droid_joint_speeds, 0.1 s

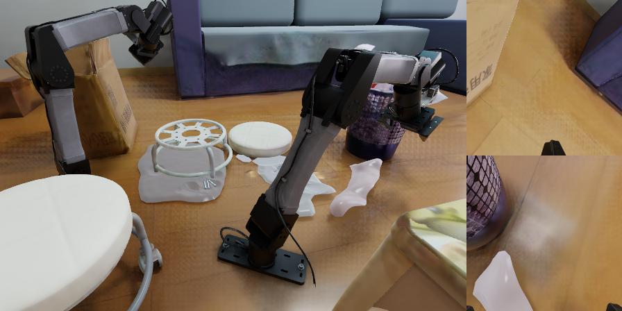R joints -38 117 112 -46 -1 0, 430 -611 191, 50 -36 -79, -61 -79 -2, 92. L joints -19 97 110 -59 -56 -78, 423 285 366, 64 66 -40, 74 -39 54, 0. Camera -361 -340 488, 81 29 -50, 34 -94 0

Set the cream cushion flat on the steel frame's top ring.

[0.19, -0.08, 0.05, -0.09, -0.19, 0.08, 0.00, 0.02, 0.33, 0.25, 0.09, 0.33, 0.36, 1.00]
